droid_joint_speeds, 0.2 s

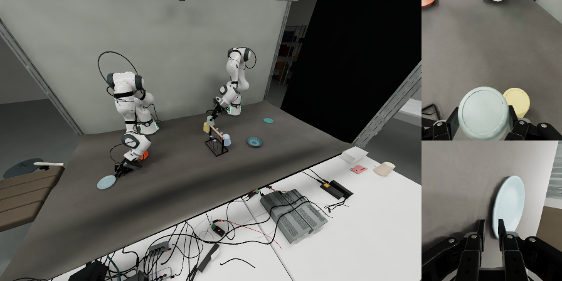R joints 2 34 -15 -126 -96 140 66, 524 -775 21, 20 -77 -60, 15 -59 80, 20. L joints -38 1 -11 -142 -64 142 117, 271 73 177, -24 -56 -79, -92 39 0, 67. Camera 1357 -377 828, -73 30 -62, 39 92 0

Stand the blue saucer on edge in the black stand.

[0.00, 0.00, 0.00, 0.00, -0.01, 0.00, 0.00, 0.77, 0.00, 0.00, 0.00, 0.00, 0.00, 0.00, 0.00, 0.69]
